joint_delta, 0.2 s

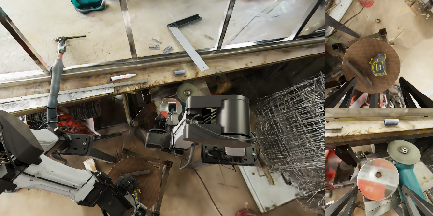R joints 86 112 28 5 57 75, 157 -97 88, 84 4 -55, 7 -100 3, 94. L joints -125 106 40 -7 -2 -6, -177 56 67, -14 -26 -96, -88 48 0, 91. Camera -101 -67 823, 37 2 -93, 6 -100 0

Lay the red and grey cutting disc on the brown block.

R515371525321462532501 L500500500500500500501
